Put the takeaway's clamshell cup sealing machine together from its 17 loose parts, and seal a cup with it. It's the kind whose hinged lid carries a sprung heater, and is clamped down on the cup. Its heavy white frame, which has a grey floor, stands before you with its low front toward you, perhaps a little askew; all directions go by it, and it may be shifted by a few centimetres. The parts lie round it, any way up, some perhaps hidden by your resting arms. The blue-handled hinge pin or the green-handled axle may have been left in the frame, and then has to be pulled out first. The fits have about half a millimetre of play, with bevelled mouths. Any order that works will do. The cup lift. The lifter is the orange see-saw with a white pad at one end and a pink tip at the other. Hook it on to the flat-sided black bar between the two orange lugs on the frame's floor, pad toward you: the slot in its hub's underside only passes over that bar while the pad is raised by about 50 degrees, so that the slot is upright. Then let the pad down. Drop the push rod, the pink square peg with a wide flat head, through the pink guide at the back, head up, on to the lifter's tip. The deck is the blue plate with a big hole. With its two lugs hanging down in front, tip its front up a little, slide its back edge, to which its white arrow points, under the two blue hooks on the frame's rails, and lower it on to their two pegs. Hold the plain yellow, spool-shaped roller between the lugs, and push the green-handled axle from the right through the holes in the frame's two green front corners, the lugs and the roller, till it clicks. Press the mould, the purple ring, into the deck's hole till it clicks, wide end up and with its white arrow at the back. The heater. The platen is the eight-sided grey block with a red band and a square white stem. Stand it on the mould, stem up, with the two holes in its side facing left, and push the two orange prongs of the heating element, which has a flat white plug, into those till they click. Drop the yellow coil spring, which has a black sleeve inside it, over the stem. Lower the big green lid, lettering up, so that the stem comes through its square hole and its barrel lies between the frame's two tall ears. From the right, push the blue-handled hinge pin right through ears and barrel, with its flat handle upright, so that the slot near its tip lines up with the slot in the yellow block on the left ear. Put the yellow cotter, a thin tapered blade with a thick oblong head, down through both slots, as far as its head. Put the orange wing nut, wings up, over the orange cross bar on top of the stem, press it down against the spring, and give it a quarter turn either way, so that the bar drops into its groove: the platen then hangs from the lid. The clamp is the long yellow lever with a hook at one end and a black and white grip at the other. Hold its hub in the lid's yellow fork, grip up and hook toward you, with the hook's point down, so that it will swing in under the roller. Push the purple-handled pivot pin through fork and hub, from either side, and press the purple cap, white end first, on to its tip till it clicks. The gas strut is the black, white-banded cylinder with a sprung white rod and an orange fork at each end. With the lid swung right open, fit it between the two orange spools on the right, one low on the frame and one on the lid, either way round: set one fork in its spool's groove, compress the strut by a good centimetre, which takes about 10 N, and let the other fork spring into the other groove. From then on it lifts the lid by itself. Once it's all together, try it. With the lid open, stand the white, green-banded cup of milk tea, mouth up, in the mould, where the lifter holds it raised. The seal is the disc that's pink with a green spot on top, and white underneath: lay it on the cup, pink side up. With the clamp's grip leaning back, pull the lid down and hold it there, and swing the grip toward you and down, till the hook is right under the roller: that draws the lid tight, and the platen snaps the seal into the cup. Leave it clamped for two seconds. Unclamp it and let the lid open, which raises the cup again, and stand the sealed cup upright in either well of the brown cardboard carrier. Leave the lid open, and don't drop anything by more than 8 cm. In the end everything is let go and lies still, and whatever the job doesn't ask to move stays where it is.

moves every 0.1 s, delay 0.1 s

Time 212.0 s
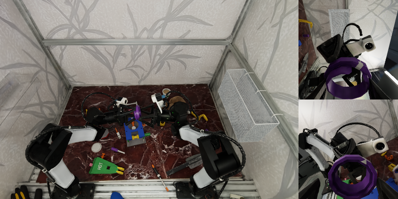C551 R487655354400494503499549587094 L484655355598483509484401499063

R499501505
R500501503
hold
hold
